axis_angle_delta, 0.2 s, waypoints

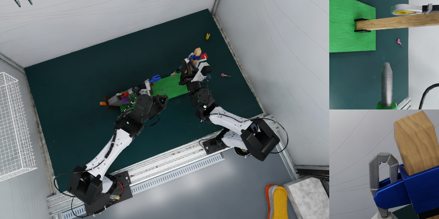R 369 -221 272, 98 -8 16, 0 -89 -45, 22. L 267 -85 198, 35 -77 -53, -1 -57 82, 14. Camera 9 12 1093, 23 -8 -97, -34 -94 0

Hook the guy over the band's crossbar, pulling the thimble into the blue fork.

right position: 0.1 0.8 -1.9; rotation: 0.00 0.62 -0.79 1.5; gripper: 0.0
left position: 0.0 0.0 0.0; rotation: 0.75 -0.36 0.56 0.4; gripper: 0.0
